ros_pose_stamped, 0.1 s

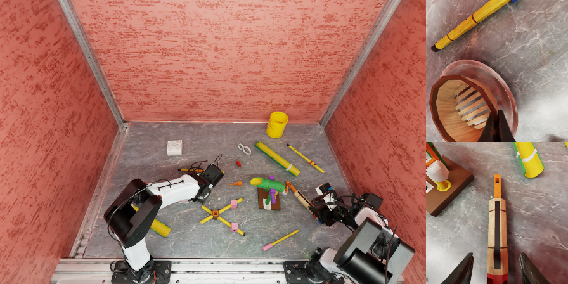R 227 -367 57, 60 38 -70, 52 -85 -1, 49. L 296 134 40, 41 20 -89, -40 -84 -38, 5. Camera -116 61 883, 63 -1 -77, 0 -100 1
right_pose: {position: {x: 0.2275, y: -0.3674, z: 0.0570}, orientation: {x: -0.888, y: -0.249, z: -0.371, w: 0.108}}
right_gripper: {position: 0.0490}
left_pose: {position: {x: 0.2962, y: 0.1344, z: 0.0403}, orientation: {x: -0.942, y: 0.240, z: -0.179, w: 0.154}}
left_gripper: {position: 0.0050}

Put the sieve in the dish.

right_pose: {position: {x: 0.2275, y: -0.3671, z: 0.0572}, orientation: {x: -0.888, y: -0.249, z: -0.371, w: 0.108}}
right_gripper: {position: 0.0489}
left_pose: {position: {x: 0.2983, y: 0.1335, z: 0.0312}, orientation: {x: -0.942, y: 0.242, z: -0.173, w: 0.155}}
left_gripper: {position: 0.0000}
